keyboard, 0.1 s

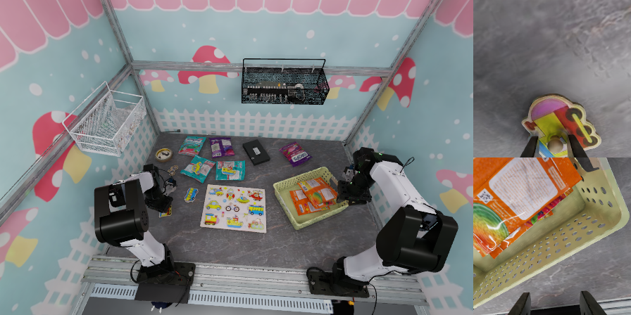R 430 689 354, 0 100 -2, 97 -1 -23, 43. L -316 816 375, -2 100 -1, 94 1 -34, 24. Camera 833, 1 77 64, 100 -1 0

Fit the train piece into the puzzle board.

L> f1
